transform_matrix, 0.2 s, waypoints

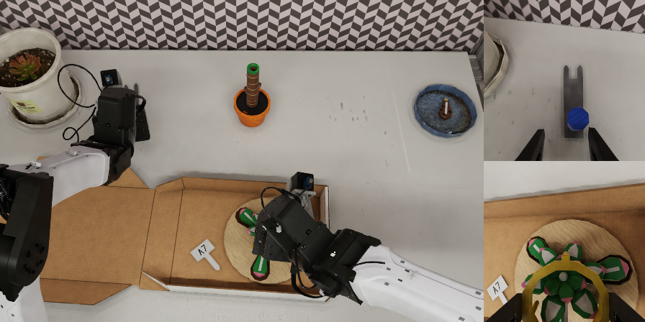R 257 -69 72, 49 23 -84, -2 -96 -28, 75. L 524 252 52, 79 18 -59, 20 -98 -3, 41. Camera -1 -5 851, 46 1 -89, 1 -100 0
right matrix: 0.870 -0.019 0.493 0.257 -0.153 -0.960 0.234 -0.069 0.469 -0.279 -0.838 0.072; gripper: 0.075
left matrix: 0.586 0.200 0.785 0.524 0.097 -0.979 0.177 0.252 0.804 -0.028 -0.593 0.052; gripper: 0.041

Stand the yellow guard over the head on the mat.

right matrix: 0.870 -0.019 0.493 0.257 -0.153 -0.960 0.234 -0.069 0.469 -0.280 -0.838 0.072; gripper: 0.060
left matrix: 0.557 0.176 0.812 0.541 0.099 -0.984 0.145 0.248 0.825 0.000 -0.565 0.060
